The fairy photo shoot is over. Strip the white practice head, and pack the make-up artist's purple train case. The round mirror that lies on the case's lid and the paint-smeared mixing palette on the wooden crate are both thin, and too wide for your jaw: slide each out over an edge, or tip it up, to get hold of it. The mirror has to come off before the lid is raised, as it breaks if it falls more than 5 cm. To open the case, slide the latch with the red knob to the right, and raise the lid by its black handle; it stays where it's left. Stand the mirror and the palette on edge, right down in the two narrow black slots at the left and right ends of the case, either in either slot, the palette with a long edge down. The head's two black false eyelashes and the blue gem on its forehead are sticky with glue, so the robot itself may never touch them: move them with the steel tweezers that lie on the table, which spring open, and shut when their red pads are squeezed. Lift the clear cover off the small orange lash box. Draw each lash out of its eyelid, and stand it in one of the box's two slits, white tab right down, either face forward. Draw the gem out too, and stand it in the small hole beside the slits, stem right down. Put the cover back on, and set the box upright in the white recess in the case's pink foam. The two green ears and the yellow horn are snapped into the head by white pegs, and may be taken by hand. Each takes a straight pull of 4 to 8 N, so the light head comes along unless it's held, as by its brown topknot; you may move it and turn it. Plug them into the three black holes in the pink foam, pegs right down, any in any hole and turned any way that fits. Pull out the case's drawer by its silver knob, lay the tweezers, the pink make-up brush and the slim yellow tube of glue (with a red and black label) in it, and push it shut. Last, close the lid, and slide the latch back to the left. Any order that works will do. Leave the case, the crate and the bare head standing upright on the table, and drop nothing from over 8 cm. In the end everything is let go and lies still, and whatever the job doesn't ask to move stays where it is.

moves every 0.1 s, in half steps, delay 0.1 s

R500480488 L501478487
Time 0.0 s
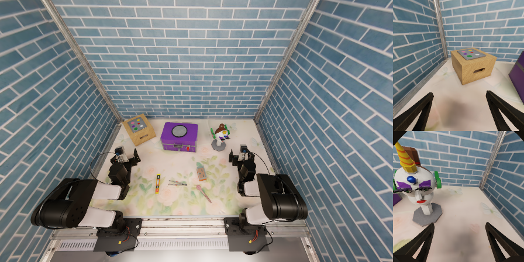C550 R574677354510524597599489493091 L400676352474514596597501526091

R501458477 L501454472
R495448468 L500450471
R488456466499498502500 L499474476492498497500
R471500474488496504500 L502518497479496496500
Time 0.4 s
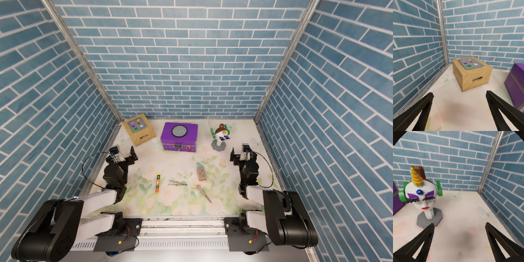C550 R574668351510519598599489492091 L399665349474507596597499526091

R459528483482496505500 L504528512476494494500
R438534493481494507500 L507508545479492489500
R430524498485496509500 L508494569481488485500
R438510503489500510500 L507496571481486485500
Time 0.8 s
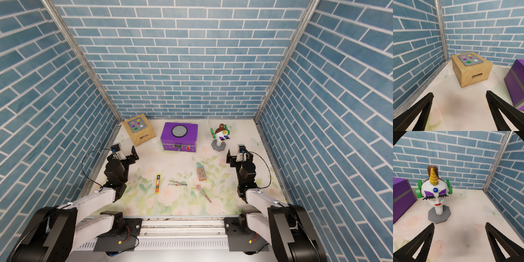C550 R565670349503526597600490499091 L401667352473517595596498527091

R440498509493502510460 L505502570478484486460
R438492515496502509460 L504508567476484485460
R433492516496502509460 L503510569478484486460
R430494517496502509460 L504510567478482486460
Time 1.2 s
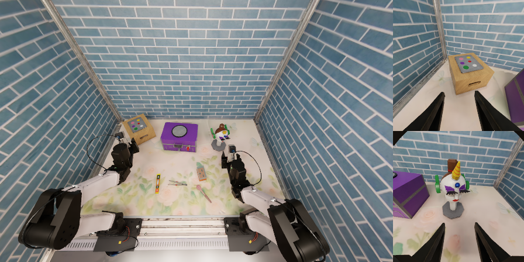C550 R552673349497532595600493505048 L403664365470526592594494533048

R430494517496502509460 L505514563479482489460
R425494516496502509475 L505512563479482489476
R424496515496500509494 L503512562480482490494
R421496516496500509500 L502512559480480490500
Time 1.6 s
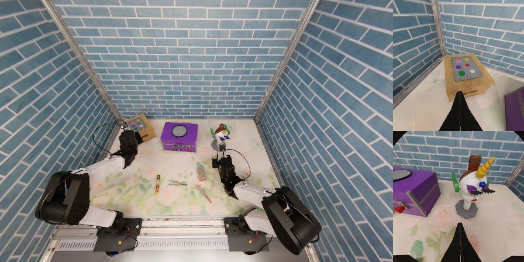C550 R539674351492536593599496510000 L405664377466535587592491539000

R423498517497500508500 L504514557479480491500
R420500517497500508500 L505516555481482492500
R418502516497500508500 L502516552480482494500
R419504514497500508500 L502518549482482495500
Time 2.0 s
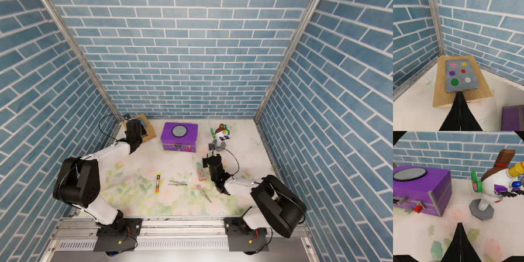C550 R525677352487539591599498515000 L407664389462543582588490546000

R419504514498500506500 L501518546481482497500
R419506514498500506500 L502518544482482498500
R416508515498498506500 L502520542482482498500
R416510515500498504500 L501520539484484499500
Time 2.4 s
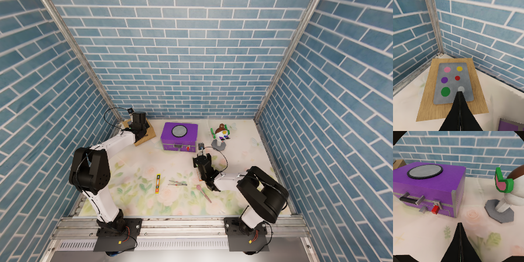C550 R511680354482541589598500519000 L408664399459548577585490552000

R416512515500498504500 L500522533484484499500
R416514512500498504500 L500522533483484501500
R422516521500498504500 L502522537483484501500
R428518530501498503500 L502524542482482502500
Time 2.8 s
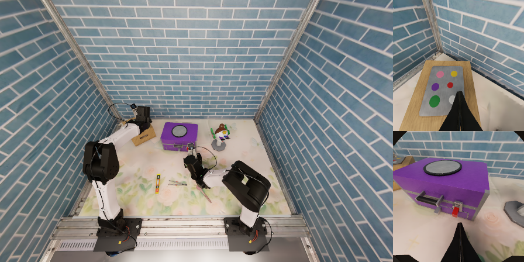C550 R495684356477543587597501525000 L410665409455553572581490558000

R452518545 L502528537482482502500
R469516551 L499530531481484504500
R484506540 L496530509482486505500
R490496527 L494536501482488505500
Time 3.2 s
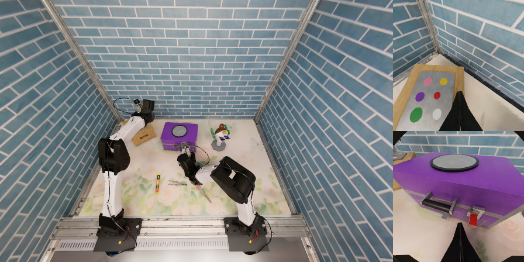C550 R489689361477544587597501525000 L411666418452556568578491562000

R494488517 L494540498485488505500
R490486512 L495536504488490504500
R490486512 L497540498490492505500
R493488510 L495538492490494505500
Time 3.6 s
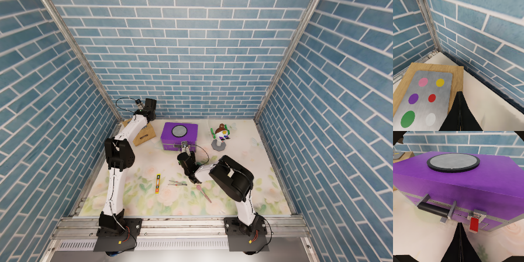C550 R489688362477544587597501525000 L411669420451558565576493564000

R498494506 L495534490492494505500
R501498503 L494536491494494506500
L495540492494494506500
L496538495496494507500
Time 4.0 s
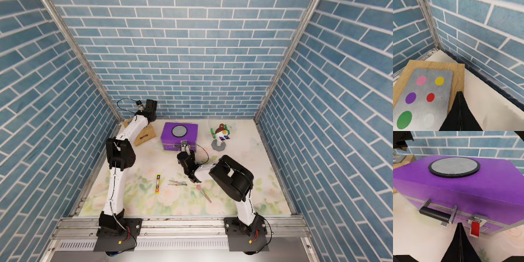C550 R488688363477543587597502525000 L411672419450560563576495565000

L497528498497494505500
L497526498497496505500
L496526495497496505500
L496522495497496505500
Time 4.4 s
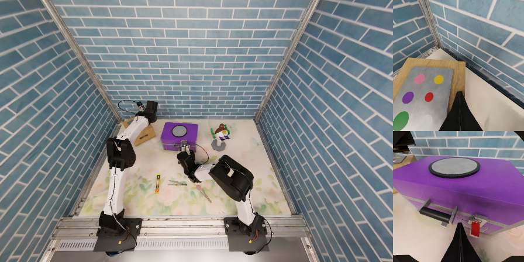C550 R488687363477542588597502525000 L411674419450560563576495565000

L496518495497496505500
L497510498500496504500
L497508498500496504500
L497510498
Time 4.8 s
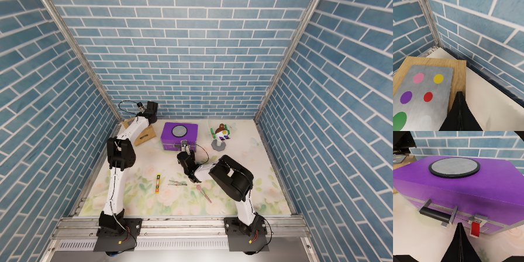C550 R488687363477542588597502525000 L411675419449560562575496566000

L498512496
L498512496
L499512497
L500506500
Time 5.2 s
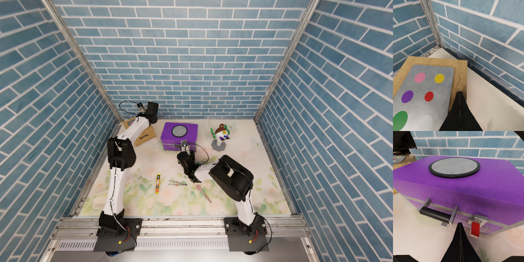C550 R488687363477542588597502525000 L411676419448559562575497566000

hold
hold
L500496500
L500494500
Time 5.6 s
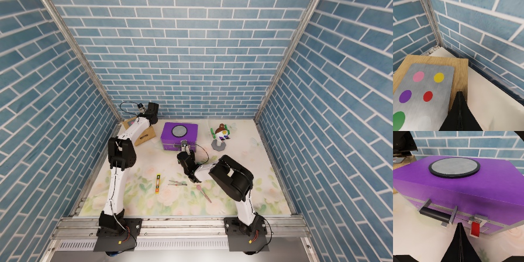C550 R488687363477542588597502525000 L411677418447559561574498567000

L500494500
L500494500
L500494500
L500496500
L500496500
R505502503 L501500498
R511504505 L501504498
R518504505 L499504497
R528504504
R537506498 L483502486
R541508491 L467502474
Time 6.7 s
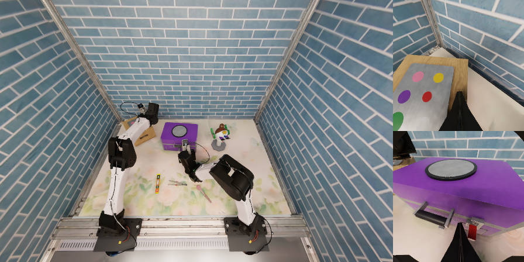C550 R491688365477542588597503524000 L411678419446558562574497567000

R532500492 L456504465
R524488496 L447502461493504500500
R514480500 L442504465493502500500
R514482500 L444504469493502500500
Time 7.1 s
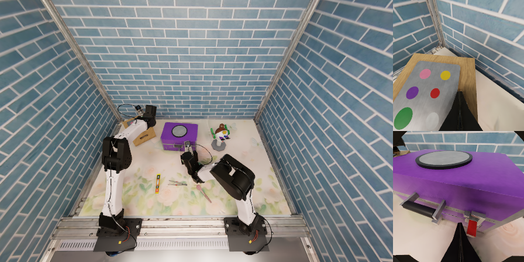C550 R493690364477544587597502525000 L407678415447557563574495567000

R514482500 L449504472493502500500
R514482500 L460502477493502500500
R512484500 L465504477493502500500
R507490500 L466504478492502502500
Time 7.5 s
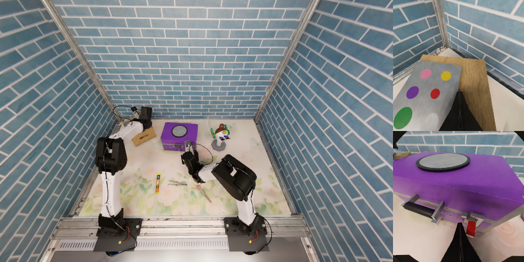C550 R494689364476543587597502525000 L403678412447557563574495567000

R504498500 L466502476492502502500
R504504498 L464502474490502501500
R503504499 L462502473490502501500
R503504499 L461502475490502501500
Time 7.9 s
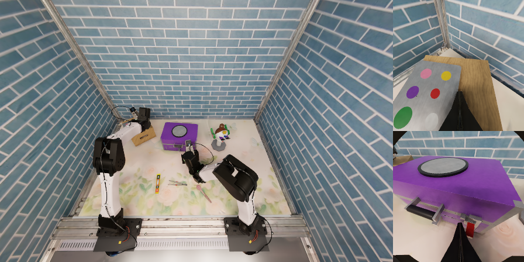C550 R494688364476542588597503525000 L401678410447557563575495566000

R503504499 L468502479492502502500
R503504499 L473502483493502500500
R503504499 L479502484493502500500
R503504499 L481502485493502500500
